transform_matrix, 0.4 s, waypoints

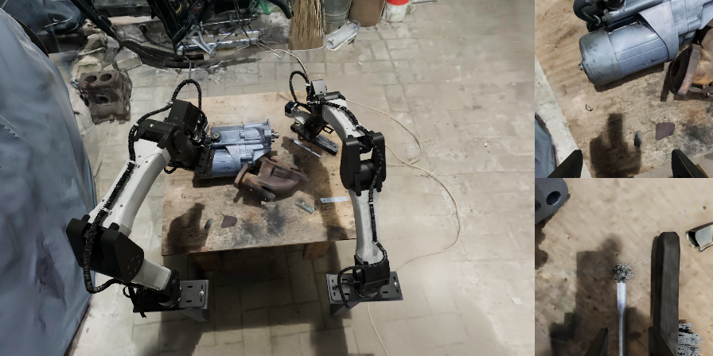R 520 -152 56, 25 25 -94, 74 -67 3, 31. L 312 180 214, 33 -7 -94, -29 -96 -3, 68. Camera -173 -9 931, 51 -1 -86, -4 -100 -2
right matrix: 0.618 0.743 0.255 0.520 0.702 -0.668 0.245 -0.152 0.352 0.027 -0.935 0.056; gripper: 0.031
left matrix: 0.895 -0.294 0.335 0.312 -0.287 -0.955 -0.071 0.180 0.341 -0.032 -0.940 0.214; gripper: 0.068

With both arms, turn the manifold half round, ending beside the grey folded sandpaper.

right matrix: 0.620 0.760 0.195 0.432 0.744 -0.648 0.162 -0.169 0.249 0.045 -0.967 0.156; gripper: 0.047
left matrix: 0.857 -0.409 0.313 0.355 -0.408 -0.910 -0.072 0.086 0.314 -0.066 -0.947 0.186; gripper: 0.056
